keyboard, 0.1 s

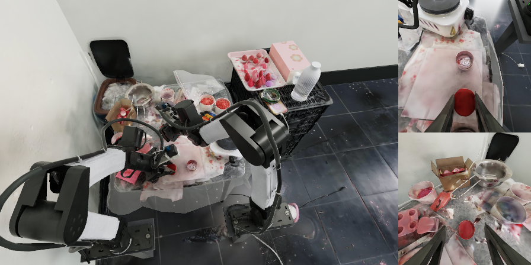R -143 709 493, -73 52 44, 52 0 85, 63. L -103 733 323, 69 71 15, 24 -2 -97, 31. Camera 775, 0 84 54, 100 0 0

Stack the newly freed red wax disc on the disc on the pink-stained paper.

R> x1 L> x7
